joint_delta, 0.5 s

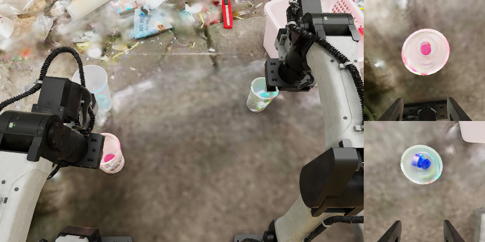R joints -1 103 104 -82 0 0, 363 -239 203, 15 -1 -99, -2 -100 1, 48. L joints -7 66 70 -83 0 1, 198 207 206, 20 -2 -98, -13 -99 -1, 49. Camera -6 6 817, 41 -1 -91, -1 -100 0

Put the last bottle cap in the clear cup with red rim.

R500500500500500500501 L502504499484502490501
